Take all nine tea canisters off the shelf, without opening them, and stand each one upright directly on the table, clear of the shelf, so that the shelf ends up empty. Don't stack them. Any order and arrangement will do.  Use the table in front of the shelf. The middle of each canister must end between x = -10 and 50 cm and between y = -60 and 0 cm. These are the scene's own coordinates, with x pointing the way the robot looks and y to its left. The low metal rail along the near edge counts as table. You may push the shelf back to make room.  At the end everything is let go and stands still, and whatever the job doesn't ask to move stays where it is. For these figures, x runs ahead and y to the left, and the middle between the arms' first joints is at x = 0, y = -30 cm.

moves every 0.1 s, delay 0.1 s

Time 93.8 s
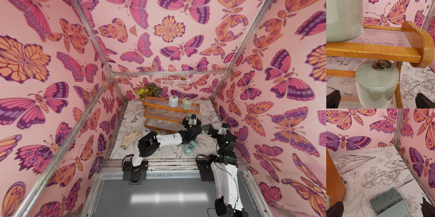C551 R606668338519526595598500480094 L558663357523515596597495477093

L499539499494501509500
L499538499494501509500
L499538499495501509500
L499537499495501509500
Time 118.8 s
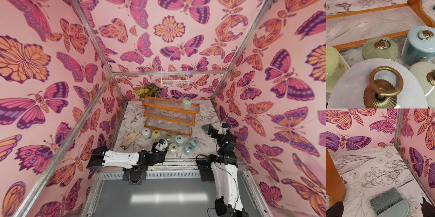C551 R606668338519526595598500480094 L498698312543552574586502448075

L492522497502496497490
L493516500502495496490
L495511502503495496490
L494512502503495497490
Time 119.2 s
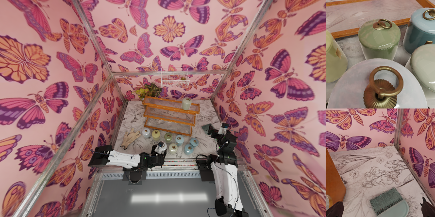C551 R606668338519526595598500480094 L497707309544553573585501448075

L492512502503496498490
L493507503503496498490
L493505503503496498490
L493506503503496498490
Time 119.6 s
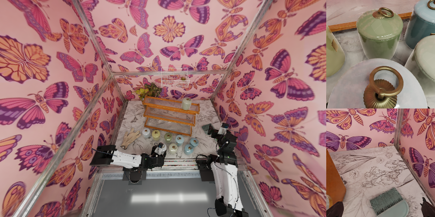C551 R606668338519526595598500480094 L496711309544553573586500448075

L492508503503496499490
L491509503503496500490
L493506504503496500490
L493504504503497499490
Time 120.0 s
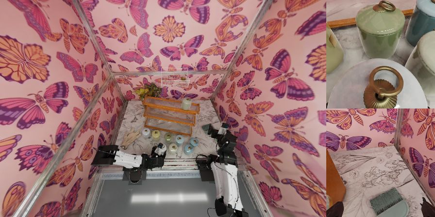C551 R606668338519526595598500480094 L496713308544553573586499449075

L492504503503497500490
L491504503503497501490
L491504503503497502490
L491504503503497502490
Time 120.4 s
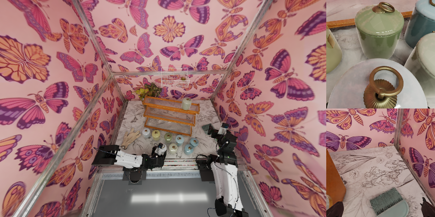C551 R606668338519526595598500480094 L497713309545552573586498449075

L490504503503497502490
L490504503503497502490
L490504503503497502490
L490504503503497502490
L490504503503497502490
L490504503503497502490
L490504503503497502490
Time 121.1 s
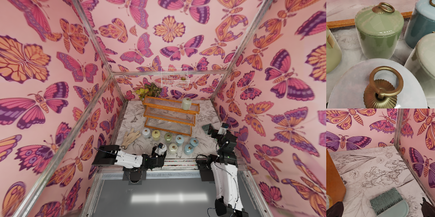C551 R606668338519526595598500480094 L497713309545552573586497449075

L490504503503497503490
L491504503502498503490
L493504502501499503490
L494504501501499503490
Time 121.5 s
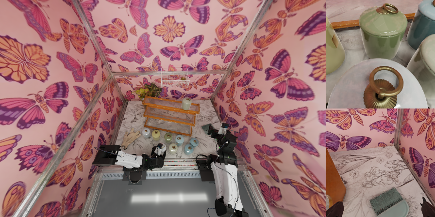C551 R606668338519526595598500480094 L496713309544550575587498450075

L495504501501499503490
L495503501501499503490
L495503501500500503490
L495503501500500503490
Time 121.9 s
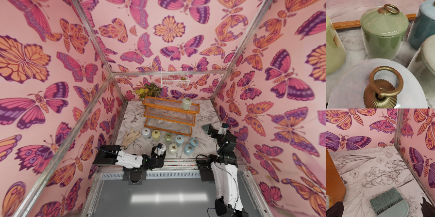C551 R606668338519526595598500480094 L496713309543549575587498451075

L495503500500500503490
L496503500500500503490
L495503500500500503490
L495503501500500503490
L495503500500500503490
L495503500500500503490
L498501500
L500498500501501503490
L500498500501501503520
L500498500501501503520
L500498500500501503515
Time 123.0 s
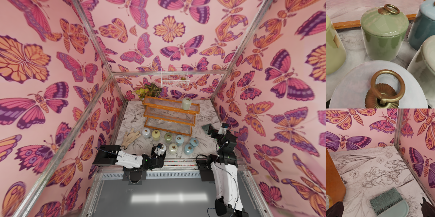C551 R606668338519526595598500480094 L496713309543549576587498451086

hold
hold
L501500499500501503500
L500493498
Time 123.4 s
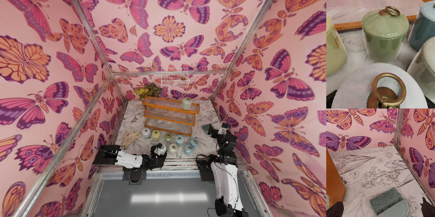C551 R606668338519526595598500480094 L496713309543549576587498452093

L500486498501501502500
L498473499502500501500
L495464500
L493470500502500503500
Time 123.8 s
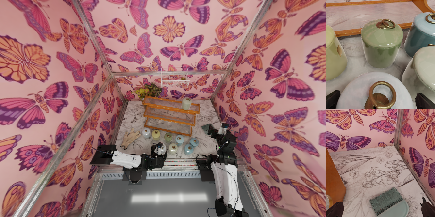C551 R606668338519526595598500480094 L497706309544547576587496451093

R496497502500498500500 L485473506502498506500
R492494504499497500500 L479477511502497508500
R490491506499496500500 L477472515502495508500
R492490505 L482478512501497507500
